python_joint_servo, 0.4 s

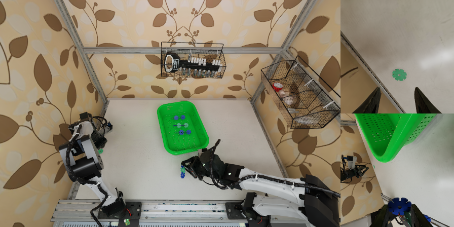R joints 58 67 32 -1 -3 91, 176 -7 124, 38 71 -60, -34 -49 -80, 31. L joints 28 104 74 -50 -2 60, 322 481 68, 13 12 -99, -52 -84 -16, 49. Camera -114 63 882, 64 0 -77, 0 -100 0
right.servo_j([1.017, 1.174, 0.552, -0.015, -0.044, 1.596])
right.gripper.move(0.031)
left.servo_j([0.481, 1.812, 1.291, -0.879, -0.036, 1.044])
left.gripper.move(0.049)

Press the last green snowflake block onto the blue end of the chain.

right.gripper.move(0.020)
left.servo_j([0.526, 1.945, 1.349, -0.961, 0.003, 1.168])
left.gripper.move(0.050)
